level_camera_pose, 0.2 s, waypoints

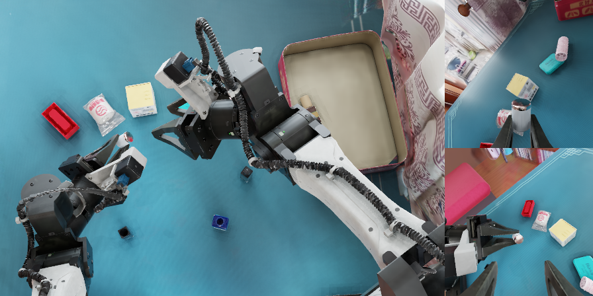R -83 868 247, -84 53 13, 38 40 83, 51. L -172 952 230, 40 36 84, 63 56 -54, 18. Camera 1058, 0 97 23, 100 0 0
R479717312416553513538540583051 L457738307540536584563556446018

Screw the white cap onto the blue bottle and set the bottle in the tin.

R474718313414549512533537587051 L461725313559518579541578452005
